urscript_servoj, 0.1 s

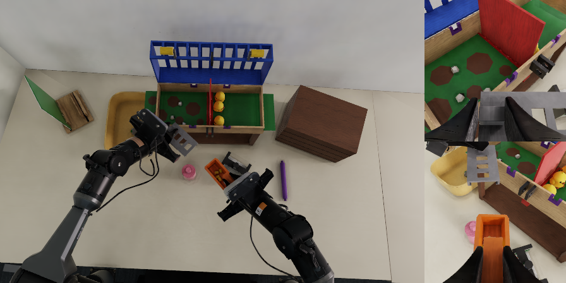R joints 30 74 -61 20 33 -25, 304 -67 277, 55 54 -64, 70 -72 0, 16. L joints -17 97 -78 -31 33 44, 440 100 252, 60 -47 -65, -64 -77 -3, 21. Camera 195 -3 1002, 28 -2 -96, 5 -100 3
servoj([0.5215, 1.2837, -1.0666, 0.3453, 0.5683, -0.4387]) # right
rq_move(215) # right
servoj([-0.2980, 1.6943, -1.3632, -0.5450, 0.5712, 0.7624]) # left
rq_move(200) # left

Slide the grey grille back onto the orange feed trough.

rq_move(255) # right
servoj([-0.3066, 1.7289, -1.4140, -0.6049, 0.6255, 0.8215]) # left
rq_move(255) # left
